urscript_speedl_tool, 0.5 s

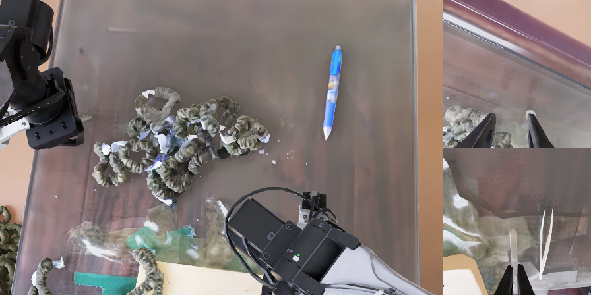R 80 813 37, 5 100 -5, 99 -5 -14, 6. L -249 810 267, 12 99 -5, -32 8 94, 38. Camera 840, -3 96 28, 100 4 0

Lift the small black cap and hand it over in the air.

speedl(in_tool([0.002, -0.002, 0.023, 0.01, 0.00, 0.00]), a=5) # right
rq_move(251) # right
speedl(in_tool([0.002, 0.004, 0.016, -0.01, 0.00, -0.01]), a=5) # left
rq_move(153) # left
